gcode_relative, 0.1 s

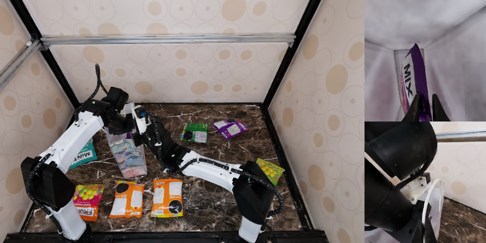R 360 112 308, 79 60 -8, 60 -80 -4, 4. L 400 162 208, 39 -13 -91, 13 -97 20, 15. Camera -129 -57 884, 64 -1 -77, -1 -100 0

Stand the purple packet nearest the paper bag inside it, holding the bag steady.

T1 G91 G1 X0.0 Y0.0 Z0.0 A0.0 B0.0 C0.0 S0.6
T2 G91 G1 X0.8 Y-2.1 Z-7.1 A-0.8 B-0.8 C-0.5 S8.3
